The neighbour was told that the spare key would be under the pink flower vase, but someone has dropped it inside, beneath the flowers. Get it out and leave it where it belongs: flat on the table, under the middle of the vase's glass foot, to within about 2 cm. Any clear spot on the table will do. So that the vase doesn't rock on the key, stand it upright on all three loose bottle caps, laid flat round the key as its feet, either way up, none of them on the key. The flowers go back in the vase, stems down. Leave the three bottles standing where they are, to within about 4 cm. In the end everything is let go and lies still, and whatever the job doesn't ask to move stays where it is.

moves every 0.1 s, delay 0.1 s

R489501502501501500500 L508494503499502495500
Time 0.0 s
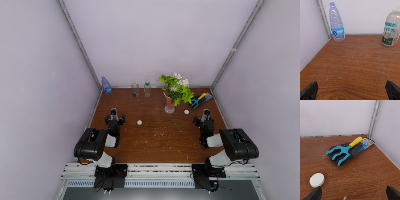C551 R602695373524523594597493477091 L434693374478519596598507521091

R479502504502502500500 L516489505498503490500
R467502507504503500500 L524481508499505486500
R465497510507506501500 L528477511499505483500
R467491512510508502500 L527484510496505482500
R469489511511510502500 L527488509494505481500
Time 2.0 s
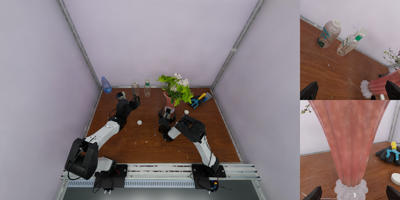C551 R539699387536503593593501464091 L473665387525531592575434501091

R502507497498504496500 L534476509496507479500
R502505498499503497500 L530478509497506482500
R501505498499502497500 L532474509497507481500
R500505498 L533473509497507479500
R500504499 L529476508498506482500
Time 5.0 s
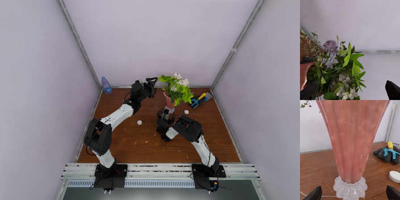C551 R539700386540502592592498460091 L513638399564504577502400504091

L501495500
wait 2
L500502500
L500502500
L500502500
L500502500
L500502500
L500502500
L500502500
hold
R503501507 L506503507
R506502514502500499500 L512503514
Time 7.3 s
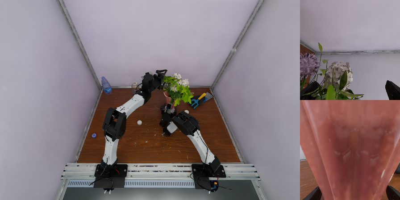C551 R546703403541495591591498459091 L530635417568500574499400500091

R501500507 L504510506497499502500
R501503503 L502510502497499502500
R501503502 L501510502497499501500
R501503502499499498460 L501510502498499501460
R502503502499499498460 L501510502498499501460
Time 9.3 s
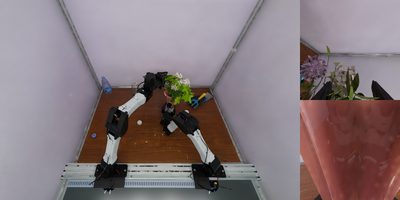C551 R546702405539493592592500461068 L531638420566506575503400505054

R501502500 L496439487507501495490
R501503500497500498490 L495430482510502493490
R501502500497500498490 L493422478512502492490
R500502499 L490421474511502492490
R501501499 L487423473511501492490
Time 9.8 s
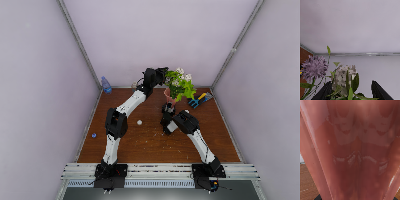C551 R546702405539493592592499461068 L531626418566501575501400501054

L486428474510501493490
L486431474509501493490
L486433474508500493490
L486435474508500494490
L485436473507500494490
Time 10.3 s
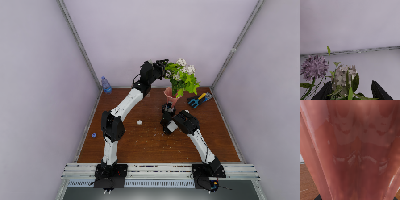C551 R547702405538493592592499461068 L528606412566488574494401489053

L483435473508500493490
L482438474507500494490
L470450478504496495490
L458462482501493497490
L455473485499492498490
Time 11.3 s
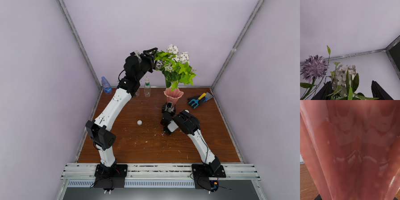C551 R547702405538494592592499462068 L508584402557479580490402481053

L444497497494486499490
L444496496494486499490
L443496496494486499490
L444497496494486499490
L444500496493486499490
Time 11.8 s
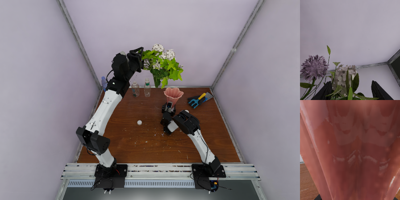C551 R547702405538494592592499462068 L490583403543483589494401484053

L445501496493486499490
L446502496493486499490
L446502495493486499490
L446502494493487499490
L447502494493487499490
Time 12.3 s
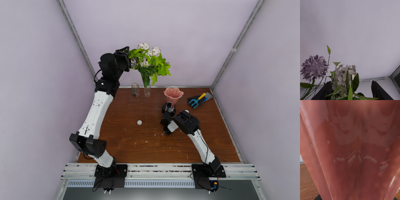C551 R547702405538494592592499462068 L471583403528489595498401489053

L446501493493487499490
L447498492494487499490
L448495490495487499490
L450490488496487499490
L455488487497488499490
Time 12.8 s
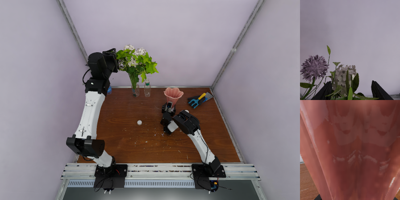C551 R547702405538494592592499462068 L451587405513497599500400497053

L460489488498490499490
L466493490498491499490
L472496492497493499490
L477496492497494499490
L480494493498494499490
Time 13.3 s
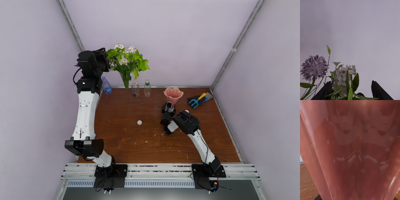C551 R547702405538494592592499462068 L439585403503500600500400500053

L482497495498495499490
L483500497498495499490
L482501498497495499490
L482500498498495499490
L483500498498495499490
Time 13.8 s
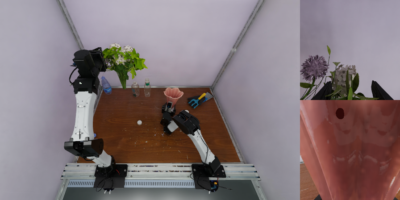C551 R547702405538494592592499462068 L435584402499500600500400500053

L486501499498496499490
L489501499498497499490
L491500499498497499490
L491499499499497499490
L491499499499497499490
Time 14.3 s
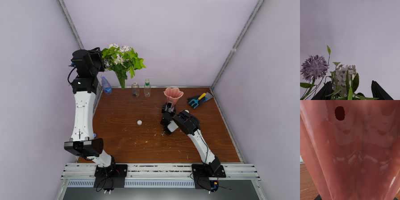C551 R547702405538494592592499462068 L433584401498501600500400501053

L491500499499497499490
L492500499
L495501500
L498501500
hold
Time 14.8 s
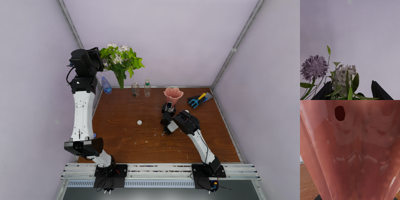C551 R547702405538494592592499462068 L431583401495502600500400502053

hold
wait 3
R500491500
R500481500
R500469500
R499457501
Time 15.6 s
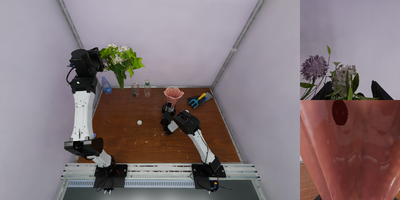C551 R547702405539495592592497461068 L431584401495502600499400502053

R496447503503499502490
R494437504507498504490
R486435501511496512490
R479432498515494519490
R470436493519493529490
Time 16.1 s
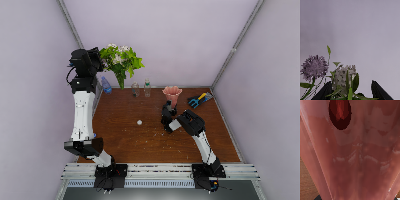C551 R549701403542505591589481460068 L431584401495502600499400502053

R460439489523491537490
R463439494524491536490
R460441493525490540490
R459442493524490544490
R455444490524490548490
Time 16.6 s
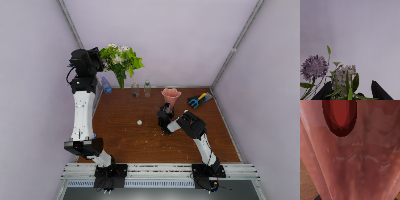C551 R542701398539510592592494461068 L431584401495502600499400502053

R449446488523489550490
R445449487523488551490
R444452487522487552490
R444455488521487553490
R444458488519487552490
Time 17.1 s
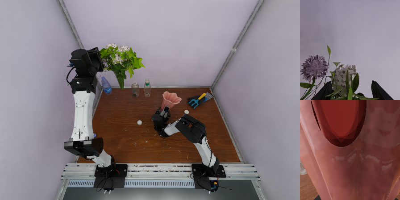C551 R530700390531513594590527466068 L431584401495502600499400502053

R442461488517486552490
R440464487516485551490
R437467486515484551490
R436469486514483549490
R437471486513484548490
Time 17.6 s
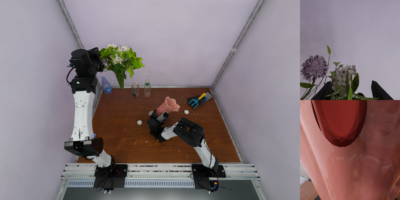C551 R518700382520513597575561476068 L431584401495502600499400502053

R439472487512485548490
R440473486512486548490
R440473485511486547490
R440473484511486546490
R442472484511485544490
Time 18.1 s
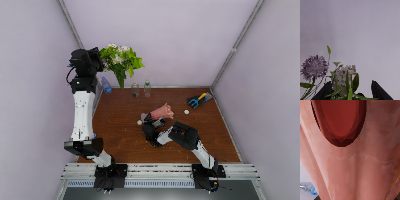C551 R503703374507512599550586486068 L431584401495502600499400502053

R452469489510487537490
R457467491509488536490
R459465492508489535490
R463463495508490531490
R466460496508491531490
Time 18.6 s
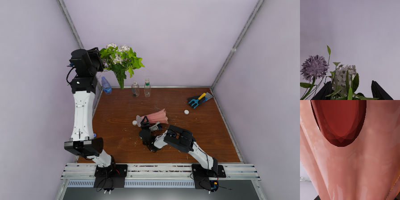C551 R494706370498510600527596491068 L431584401495502600499400502053

R470457498507492532490
R472453500507493534490
R473449501506493535490
R473443501506494536490
R473437501507494537490
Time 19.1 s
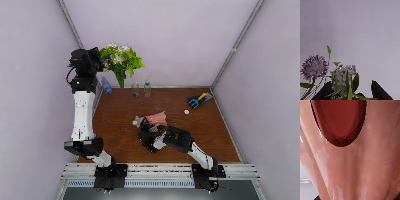C551 R493708368497511599515598490068 L431584401495502600499400502053

R474433501506494541490
R474433501507494540490
R474433501508494540490
R474433501509494540490
R473433501509494541490
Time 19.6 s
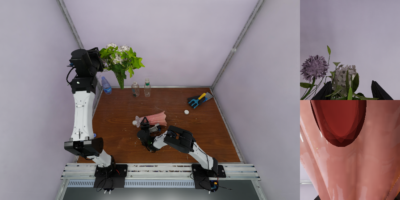C551 R493708368497514599515598487068 L431584401495502600499400502053

R473433501509494541490
R473433501510494540490
R474429501509494544490
R477434501509495541490
R482443501508496535490
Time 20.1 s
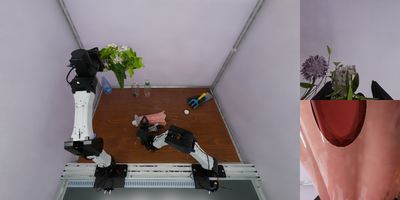C551 R490703368494513599504599487068 L431584401495502600499400502053

R489455502508498526490
R494461504508500521490
R495463504508500520490
R495462504508500520490
R495463504507500519490
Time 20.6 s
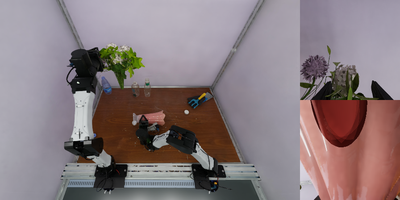C551 R487699368490512599494599488068 L431584401495502600499400502053

R495466504507500518490
R497469503507500515490
R499474503506500512490
R500479502505501508490
R501483501504501505490
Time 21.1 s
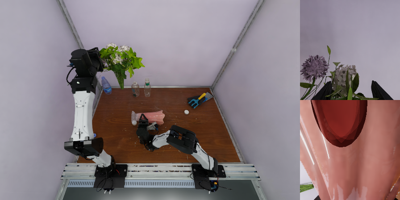C551 R485695368488507599481598490068 L431584401495502600499400502053

R501486500503501503490
R502488501503501501490
R502492501
R502497500
R501502500
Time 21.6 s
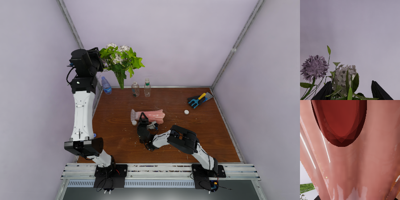C551 R485690368488503599475597494068 L431584401495502600499400502053

R500504500
R500505500
R499505499
R499504500
R499504500
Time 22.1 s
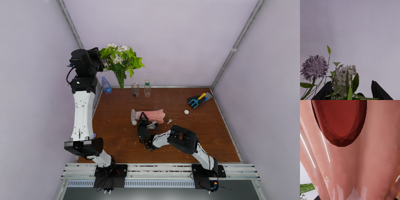C551 R486689368489502599476597495068 L431584401495502600499400502053

R499504500
R499504500
R499504500
R499510500500500491490
R499515500502500483490
R499520501503500477490
R499524502504500474490
R498527506505499472490
R498529509505499470490
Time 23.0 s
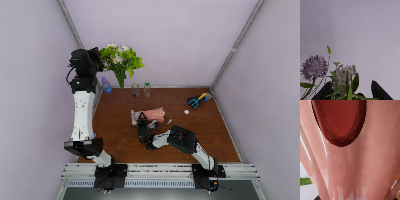C551 R485690368489501599494600499068 L431584401495502600499400502053

R497524514506498470490
R497517519507498471490
R495511522507497472490
R493508523507496472490
R491509522507495472490
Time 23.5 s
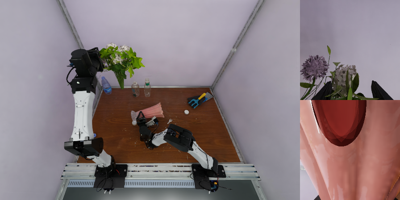C551 R486693375489498599528596505068 L431584401495502600499400502053

R490511521507494471490
R489514520507493471490
R489514520507493471490
R488513520508493471490
R488511520508493472490
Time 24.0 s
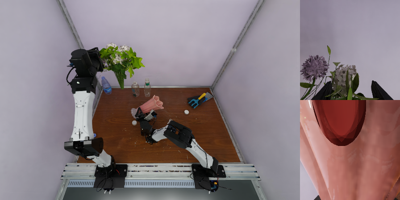C551 R485691384485495599558580513068 L431584401495502600499400502053

R487510520508492472490
R487509520508492473490
R487510521507492473490
R487510521507492473490
R487511520507492473490
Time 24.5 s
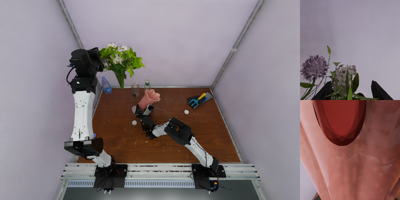C551 R484690392478493597580555522068 L431584401495502600499400502053

R487510520508492473490
R487509520508492474490
R487508520508493475490
R487506520509493476490
R488504520509493478490
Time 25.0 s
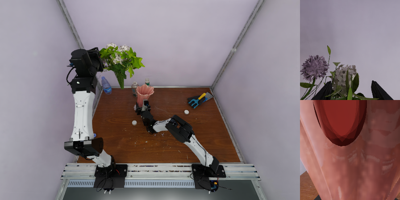C551 R482691401471497596593521529068 L431584401495502600499400502053

R489510516508493483490 L509501502
R491516513507494487490 L519502504499500500490
R492524507506495494490 L531503506498498500490
R493529503504496500490 L540504509498498500490
R494526501504497504490 L535506510497497500490
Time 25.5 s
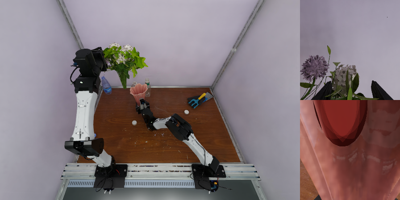C551 R480697407465501594594495535068 L438583402496501600500400501053

R495516500504498507490 L531511512495495500490
R496511500505498508490 L531515514494493500490
R498513499504498508490 L528515512494493500490
R498513499503498508490 L529522511494494500490
R498512499502498507490 L526529510494494501490
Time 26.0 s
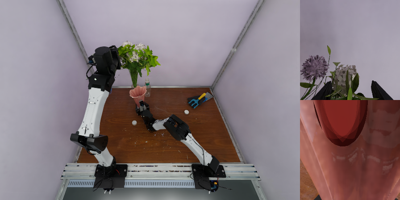C551 R479702407464500593593493536068 L455583405496502600499400502053

R498512499502498506490 L514540508495494501490
R498512499501498506490 L506551507496495501490
R499512498501498506490 L497545503498496500490
R499512498501498506490 L494530496503497499490
R499512498501498505490 L493516492508498498490
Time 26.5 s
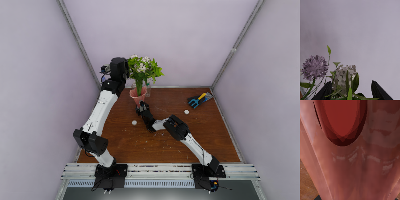C551 R479702407464498593593495536068 L461605409493514599503401514053

R499511498500498504490 L493511491509498497490
R499510499 L493515493508498498490
R499510499 L493522496506498498490
R499510499 L493524497505498498490
R500510499 L493526497504498499490
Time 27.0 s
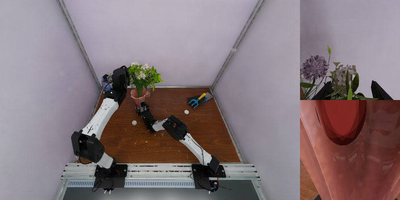C551 R479702407463493593593499537068 L460618407493511599502401511053

R500510500498500498490 L494522497505498498490
R500510499498500498490 L494519495505498498490
R500510499498500498490 L494508496505498499490
R500510500498500498490 L495506496505499499490
R501509500498500497490 L495506496504499499490
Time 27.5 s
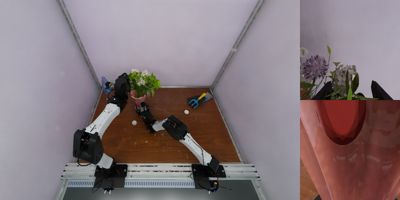C551 R479702407463493593593499537068 L460630407493510599501400510053

R501509500498500497490 L495508496503499499490
R500509499498500497490 L495506496
R500509499498500497490 L496504496
R501509500498500497490 L497505496
R501509500498501497490 L497506496
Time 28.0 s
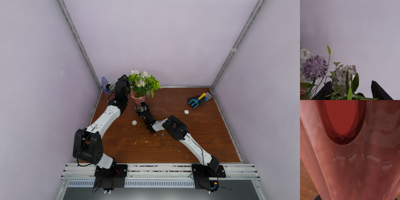C551 R479702407463493593593499537068 L459633406492507599500400507053

R501509500498500497490 L498509496
R501508500498500498490 L498511496
R501508500498501498490 L499510497
R500508499498500498490 L499509497
R501508500498500498490 L500508497
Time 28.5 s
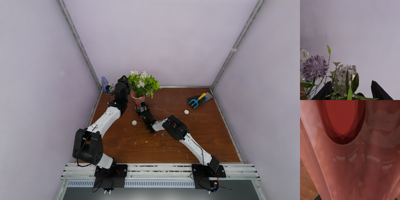C551 R479702407463493593593500537068 L458634406491505599499400505053

R501508500498501498490 L500508497
R501508500498500498490 L500508497
R501508500498500498490 L500508497
R501507500 L500507498
R500507499 L500507498
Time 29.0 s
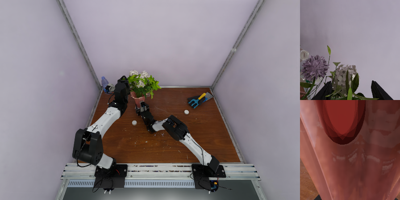C551 R479702407463493593593500537068 L458635406491504599499400504053

R500507499 L500507499
R501507500 L500507499
R501507500 L501506500
R501507500 L501506501
R501507500 L501505501
R500507500 L501505501
R500507499 L501505501
R500506500 L501505501
R501506500 L501504501
R501506500 L501504501
R500506499 L501504501
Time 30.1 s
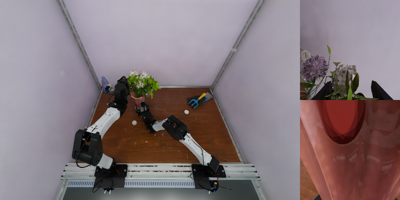C551 R479702407463493593593500537068 L457635405490505599499400505053

R500506499 L501504500
R501506500 L501504500
R501506500 L502503501
R501506500 L501503501
R500506499 L501503501
R500505500 L501503501
R501505500 L501503501
R501505500 L500503501
R500504499 L500502501
R500504499 L501502500
R501504500
R501504500
R501504500 L500498501
